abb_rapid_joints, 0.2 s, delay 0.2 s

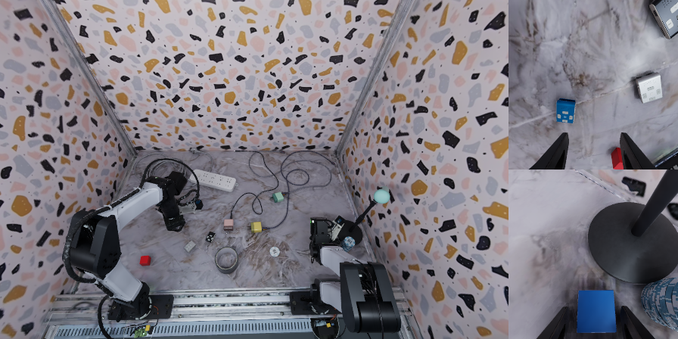R joints -2 68 11 4 30 38, 235 -398 20, 49 -54 -69, -73 -68 1, 51. L joints -17 96 68 -64 -1 47, 272 227 82, -3 3 -100, -90 -44 1, 51. Camera -135 -52 887, 65 -4 -76, -3 -100 3
T_ROB_R: MoveAbsJ [-1.6,68.3,11.0,4.4,29.9,37.8], vmax, fine, tool0;
T_ROB_R: g_MoveTo 51.4;
T_ROB_L: MoveAbsJ [-16.8,96.4,68.4,-64.3,-0.8,47.2], vmax, fine, tool0;
T_ROB_L: g_MoveTo 51.4;

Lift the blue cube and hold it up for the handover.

T_ROB_R: g_MoveTo 51.6;
T_ROB_L: MoveAbsJ [-10.0,97.6,68.2,-61.5,-0.2,61.2], vmax, fine, tool0;
T_ROB_L: g_MoveTo 52.4;
